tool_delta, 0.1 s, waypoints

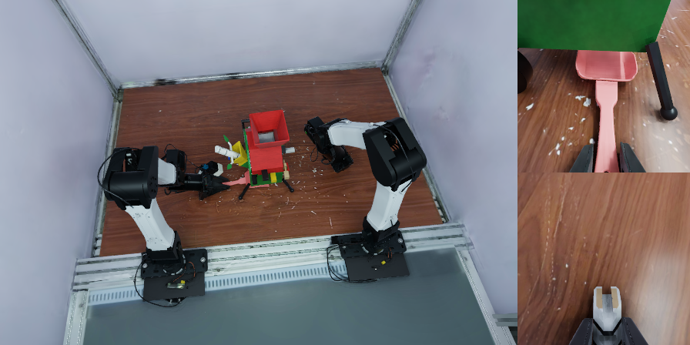R 285 920 512, 53 84 14, 35 -7 -93, 20. L -135 924 436, 90 42 15, 17 -2 -99, 19. Camera 936, -2 89 46, 100 2 0

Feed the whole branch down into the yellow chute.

R500500500500499500497 L499495502502498502497
